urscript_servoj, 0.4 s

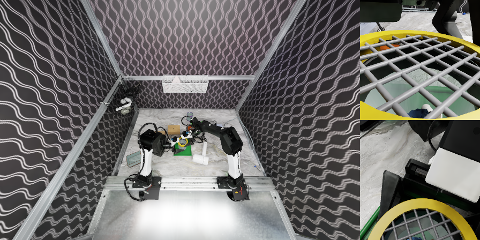R joints 33 120 86 -45 -57 -82, 280 42 97, -35 77 -53, 88 47 9, 79. L joints -18 123 29 76 65 17, 276 50 43, 9 -98 -15, -100 -10 1, 92. Camera -126 58 887, 63 1 -78, 1 -100 -1
servoj([0.5737, 2.0959, 1.5029, -0.7792, -1.0015, -1.4390]) # right
rq_move(38) # right
servoj([-0.3134, 2.1494, 0.5009, 1.3209, 1.1331, 0.2882]) # left
rq_move(3) # left

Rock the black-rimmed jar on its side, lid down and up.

servoj([0.5737, 2.0959, 1.5037, -0.7803, -1.0015, -1.4390]) # right
rq_move(67) # right
servoj([-0.3170, 2.1464, 0.5056, 1.3302, 1.1279, 0.2801]) # left
